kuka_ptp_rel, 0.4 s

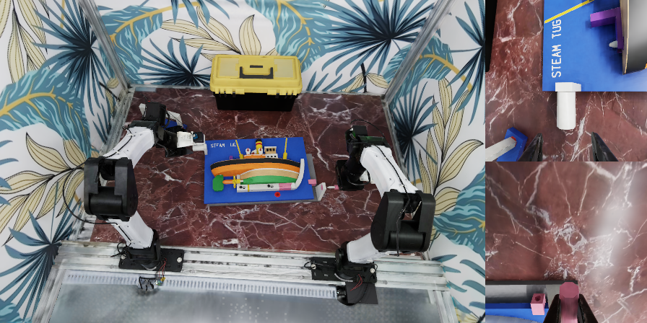R joints 0 85 62 -65 0 84, 253 -304 91, 0 0 -100, -100 -10 0, 14. L joints 0 94 65 -36 28 83, 373 223 104, 34 -47 -81, -94 -9 -34, 43. Camera -179 10 979, 50 2 -87, 5 -100 1

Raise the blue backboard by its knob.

R: GRIP(0.0)
L: PTP_REL {A1 -1.46, A2 2.56, A3 -1.02, A4 4.24, A5 -0.67, A6 -1.52}
L: GRIP(43.5)
